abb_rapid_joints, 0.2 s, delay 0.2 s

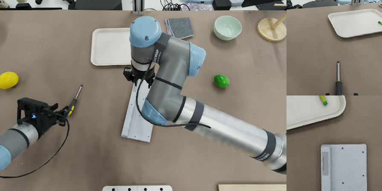R joints 35 -37 83 -96 113 76, 497 -24 122, 0 0 -100, -21 -98 0, 50. L joints -16 -88 -111 -136 -61 -60, 410 297 94, 67 -19 -72, -27 -96 0, 41. Camera 190 -15 789, 36 -1 -93, -1 -100 1
T_ROB_R: MoveAbsJ [34.8,-37.3,82.9,-96.1,113.0,75.7], vmax, fine, tool0;
T_ROB_R: g_MoveTo 49.9;
T_ROB_L: MoveAbsJ [-16.0,-88.4,-111.0,-136.5,-60.5,-60.2], vmax, fine, tool0;
T_ROB_L: g_MoveTo 41.5;

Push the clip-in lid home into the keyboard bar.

Stop;
